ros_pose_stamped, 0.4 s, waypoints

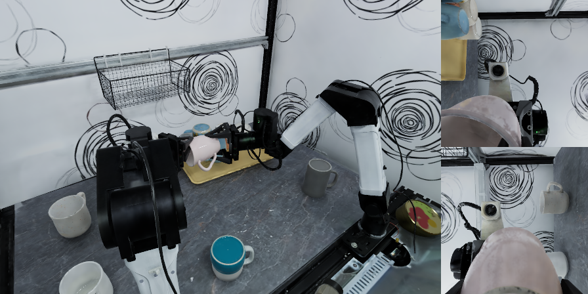R 419 -27 201, 39 92 0, -2 1 -100, 71. L 424 39 237, 38 -92 -5, 1 -6 100, 10. Camera -140 326 615, 69 -49 -54, -58 -82 0
right_pose: {position: {x: 0.4187, y: -0.0273, z: 0.2009}, orientation: {x: -0.690, y: 0.149, z: -0.135, w: 0.695}}
right_gripper: {position: 0.0713}
left_pose: {position: {x: 0.4238, y: 0.0394, z: 0.2370}, orientation: {x: 0.713, y: 0.135, z: 0.138, w: 0.674}}
left_gripper: {position: 0.0096}

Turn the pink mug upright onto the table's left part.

right_pose: {position: {x: 0.4186, y: -0.0270, z: 0.2006}, orientation: {x: -0.692, y: 0.147, z: -0.137, w: 0.693}}
right_gripper: {position: 0.0946}
left_pose: {position: {x: 0.4211, y: 0.0400, z: 0.2381}, orientation: {x: 0.710, y: 0.133, z: 0.140, w: 0.677}}
left_gripper: {position: 0.0000}
